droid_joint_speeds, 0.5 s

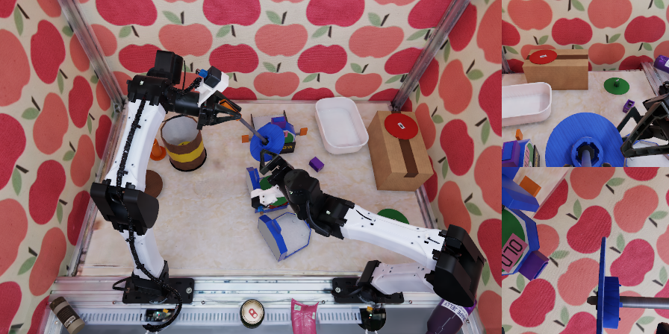R joints 56 74 48 6 33 -113, 299 -25 256, 89 35 -29, 2 61 79, 93. L joints -10 108 124 -73 72 57, 358 79 393, -1 -96 -26, -100 1 0, 20. Camera -141 50 963, 51 -1 -86, 0 -100 1

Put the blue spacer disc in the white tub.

[-0.01, 0.03, 0.01, 0.00, 0.02, 0.01, 0.00, 0.00, 0.00, 0.00, 0.00, 0.00, 0.00, 1.00]
